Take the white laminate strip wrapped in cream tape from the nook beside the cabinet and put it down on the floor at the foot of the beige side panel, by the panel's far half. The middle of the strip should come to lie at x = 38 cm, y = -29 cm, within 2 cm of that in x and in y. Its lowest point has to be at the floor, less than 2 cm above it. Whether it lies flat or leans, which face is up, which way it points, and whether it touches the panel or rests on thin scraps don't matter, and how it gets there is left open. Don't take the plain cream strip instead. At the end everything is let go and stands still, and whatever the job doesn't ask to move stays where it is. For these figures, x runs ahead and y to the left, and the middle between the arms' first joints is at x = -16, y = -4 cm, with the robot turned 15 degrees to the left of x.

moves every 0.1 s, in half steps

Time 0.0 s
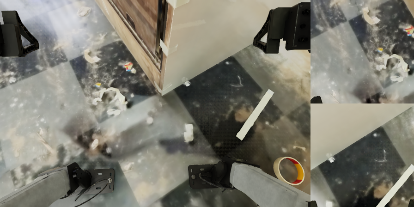C570 R565565308501587549600499500092 L431564303499587548600498505093

R512516495494508503500
R523532490490514505500
R538550482485524508490
R548558479481532508490
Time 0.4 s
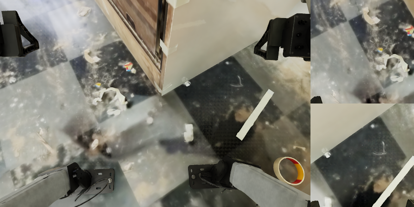C570 R569571306502591542600501493085 L431564303499587548600498505093

R543546484485528508495
R545548483485530508493
R550556481483534508493
R545550485484530506500
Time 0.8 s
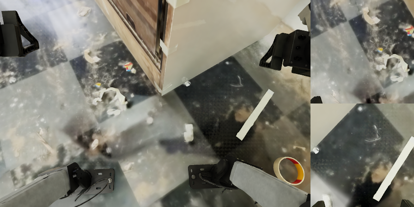C570 R575580302503595531598504478077 L431564303499587548600498505093

R547552485484530506493
R551554483483534506493
R547550483484532506500
R549554483483532506493
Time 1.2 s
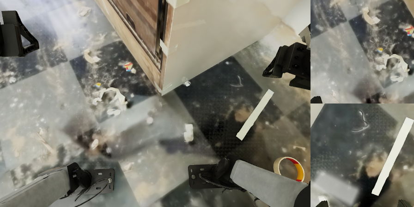C570 R582589299502598521593506464069 L431564303499587548600498505093

R552556481483534506493
R548550481482530504500
R546548481482528504493
R543542484486526501493
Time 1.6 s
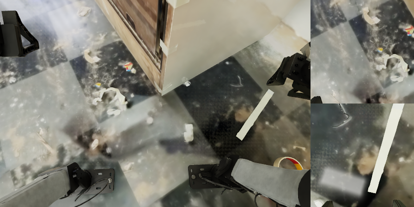C570 R587597296501599512587505452060 L431564303499587548600498505093

R541542484486526501500
R535536484488524501500
R527524489492518501500
R523518492492514499495
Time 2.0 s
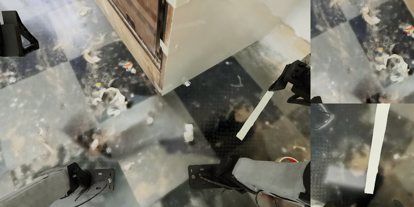C570 R592603294499600505582504442057 L431564303499587548600498505093

R521516494494514499495
R523518494494514499500
R523516492494514499500
R521516492494512499500
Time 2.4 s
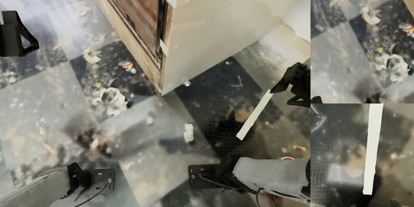C570 R594605293498600502579503439053 L431564303499587548600498505093

R519518492494512499500
R519518492494512499500
R517512494496510498500
R514508497496506498500
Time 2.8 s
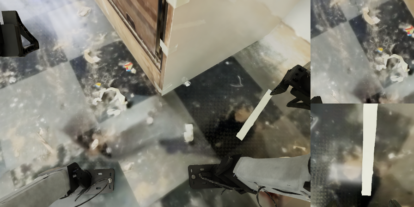C570 R595608293497600500577502436053 L431564303499587548600498505093

R512504497498504496500
R510502497
R510502497
R510500499
R510500499
R510500499
R510500499
R510500499
R508500499
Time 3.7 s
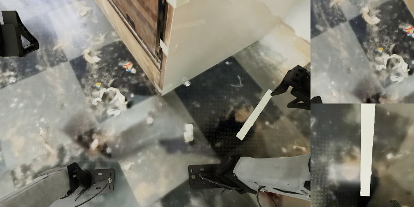C570 R596608292498600499576501435053 L431564303499587548600498505093

R506500499
R504500500
hold
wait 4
R511516509
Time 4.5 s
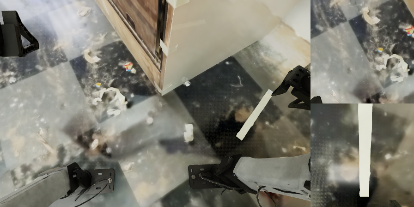C570 R596608292499600499576500434053 L431564303499587548600498505093

R520532518
R527554523
R527568523
R515552512
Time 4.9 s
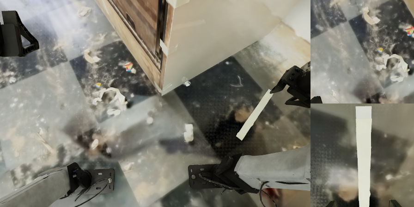C570 R602615297500600501575500433053 L431564303499587548600498505093

R513554509496498504500
R515560512
R511554507
R500556498494496505500
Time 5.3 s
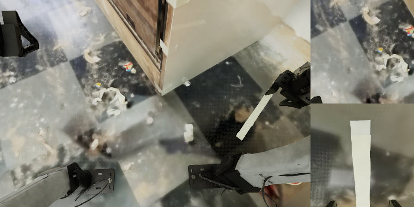C570 R605625300500600500574500433053 L431564303499587548600498505093

R500556500
R498562498
R493564493496496504500
R491550491496496504500
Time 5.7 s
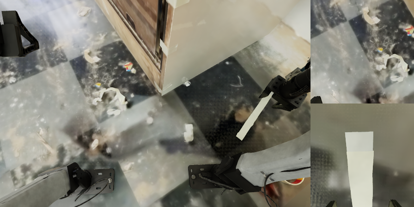C570 R606635301500600500574500432053 L431564303499587548600498505093

R491538493496496504500
R493526495
R494520497
R493516495498496502492
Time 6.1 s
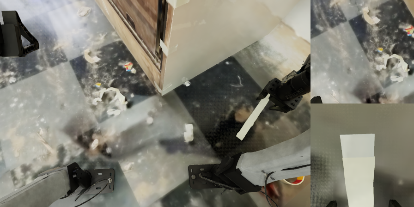C570 R606638300500600499574500432051 L431564303499587548600498505093

R493516495498496502492
R489516493498496504485
R489516491496496504485
R487516491497496506485
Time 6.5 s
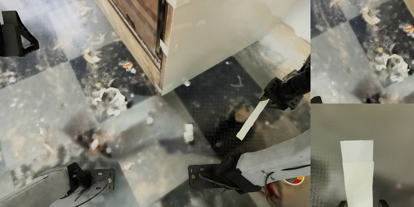C570 R607638301501600501574500432031 L431564303499587548600498505093

R487516489495496507485
R487516489495496507485
R487516489495496507487
R487516489495496507492
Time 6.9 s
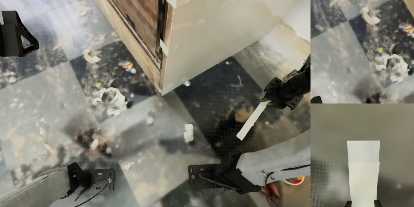C570 R607638301501600501574500432022 L431564303499587548600498505093

R487516489495496507492
R491490495495496507492
R496462502497496506490
R491432529503500510490
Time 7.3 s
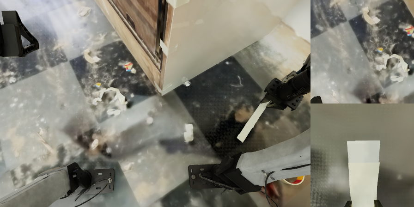C570 R605636299497600496574499433022 L431564303499587548600498505093

R492404563517504508490
R501420566520504502490
R497448551518504500490
R491472529512502501490
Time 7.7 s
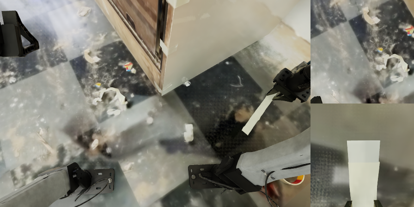C570 R606629304496600500572503431022 L431564303499587548600498505093

R491474525510500501490
R492476523510500501490
R492474523510498499490
R494476523508498499490
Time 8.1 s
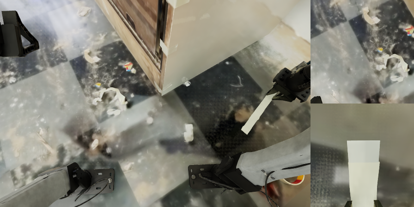C570 R606629304495600500572504431022 L431564303499587548600498505093

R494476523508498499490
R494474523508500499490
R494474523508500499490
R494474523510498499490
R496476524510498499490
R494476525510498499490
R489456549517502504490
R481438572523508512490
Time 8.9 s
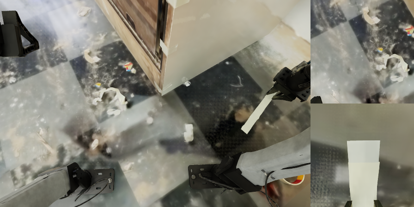C570 R606628304494600500572504431022 L431564303499587548600498505093

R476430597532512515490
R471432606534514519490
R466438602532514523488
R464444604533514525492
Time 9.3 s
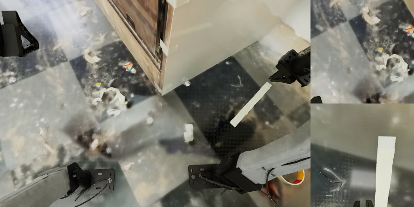C570 R604620319487598514566520427004 L431564303499587548600498505093

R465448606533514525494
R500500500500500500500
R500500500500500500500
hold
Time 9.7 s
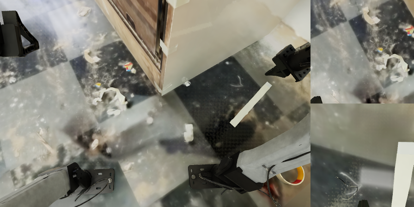C570 R602621323482597517562525426000 L431564303499587548600498505093

R503482512506500497500
R503482512506500497500
R503482512506500497500
R503490492501498492540
R503498474494496484540
R503514447486492477540
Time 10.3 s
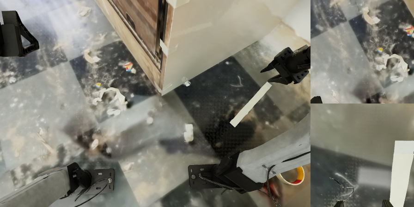C570 R601624320483598513563521425045 L431564303499587548600498505093

R503516431481490472519
R507496449489490473509
R510500463491490473500
R511508471493492475500
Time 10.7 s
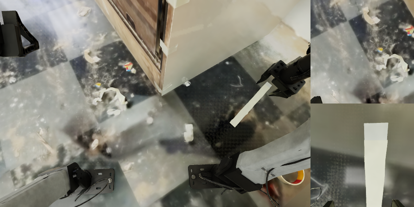C570 R602630311492600503566508426058 L431564303499587548600498505093

R506506477494492481500
R501506488497494486500
R500506504503494488500
R496508504503494492500
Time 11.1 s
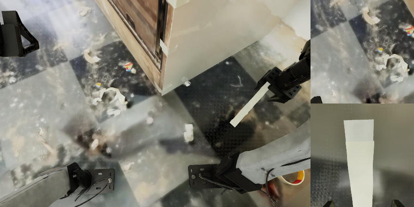C570 R603635308497600500567502426058 L431564303499587548600498505093

R494502505503494494500
R494502505504494496500
R494504505504494496500
R494508505502494496500
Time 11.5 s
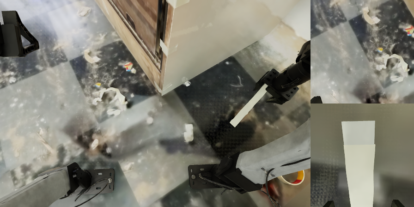C570 R603637308498600501568502426058 L431564303499587548600498505093

R494508505
R494508505
R492510503
R492510503
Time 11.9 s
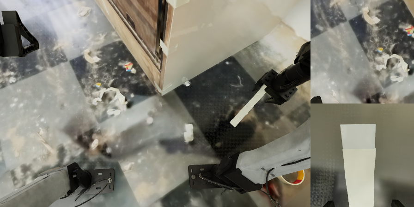C570 R603638308499600502568502426058 L431564303499587548600498505093

R492508503
R492508503
R492508501
R492508501
R492508501
R492508501
R492508501
R492508501
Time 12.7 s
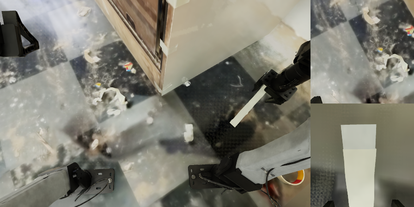C570 R604638308500600501568501427058 L431564303499587548600498505093

R492506501
R492506501
R492506501
R492506501
R492506501
R492506501500496500492
R492506501500496500492
R492506503500496502485
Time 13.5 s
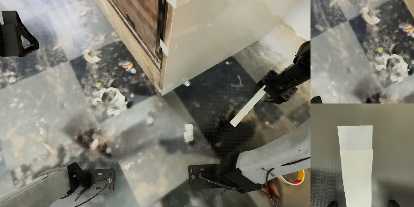C570 R604638308501600501568500427048 L431564303499587548600498505093

R490506503500496502485
R488506501500498504485
R488506501500498504485
R488506499500498504485
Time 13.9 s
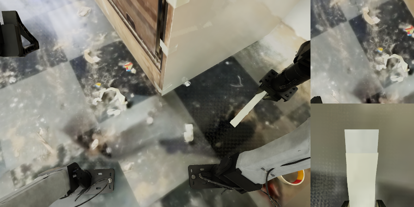C570 R605638309502600501568500427025 L431564303499587548600498505093

R486506499498498504485
R486506499498498504486
R486506499498498504487
R486506499498498504492
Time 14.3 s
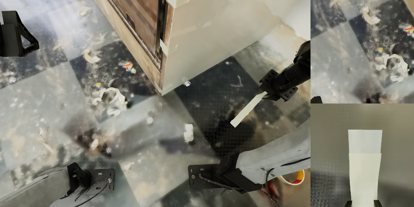C570 R605638309502600501568500427022 L431564303499587548600498505093

R486506499498498504492
R491478507498498504492
R495450513
R492420543509500507490
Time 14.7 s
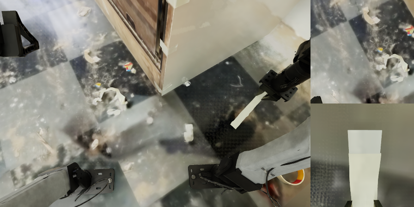C570 R603636307499600497569499428022 L431564303499587548600498505093

R494396577523504506490
R495416573522504504490
R495448547516504502490
R498472522510504503490
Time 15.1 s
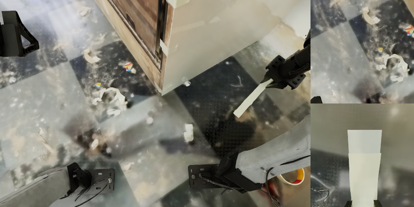C570 R602627315497600503569505428022 L431564303499587548600498505093

R502478516508504501490
R502478516508504499490
R503476514506504499490
R503476514506504499490
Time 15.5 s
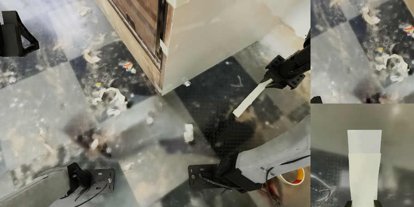C570 R602627315496600503569505427022 L431564303499587548600498505093

R503476514508504499490
R506476516508502499490
R504476516508502499490
R504476516508502499490
R506476516508502499490
R505476514508502497490
R500462538517506504490
R494448563523510512490
R491440589534512519490
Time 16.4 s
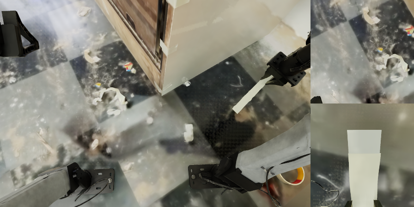C570 R602625319493599509567511426022 L431564303499587548600498505093

R484440600536514522490
R481448588534512523490
R481454590533514525490
R486456598535514527490
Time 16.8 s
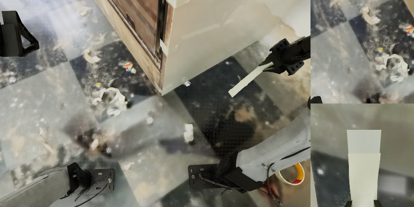C570 R599622331483596522560528425022 L431564303499587548600498505093

R490458598536514522490
R492468597534512523490
R494474599534512523490
R499480605534512523490
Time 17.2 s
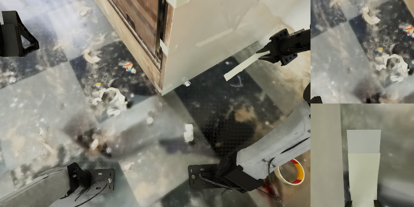C570 R600622344477591536553542426022 L431564303499587548600498505093

R499500591528510521490
R504514580522508518490
R505514564515504512490
R505514552513502509490
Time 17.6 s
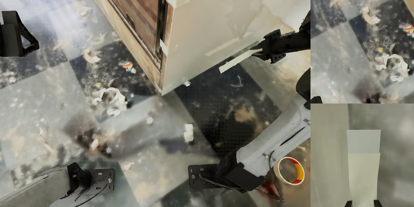C570 R600631355471585544545553428022 L431564303499587548600498505093

R507508546512502503490
R508500539512502501490
R507494533512500501490
R507480529512500501490
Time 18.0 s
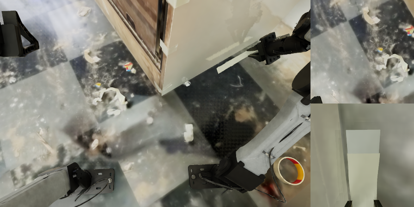C570 R601636358470584546544554429022 L431564303499587548600498505093

R504476524510500501490
R504474520508500501514
R506472519508500501512
R518462514508500499508
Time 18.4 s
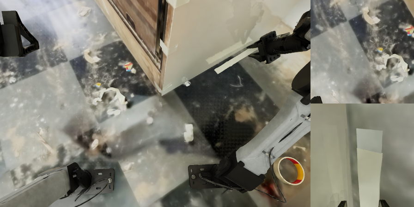C570 R601635359470583547544556430033 L431564303499587548600498505093

R529454505
R544420497506502499500
R558388496510500497500
R573366486514500495517
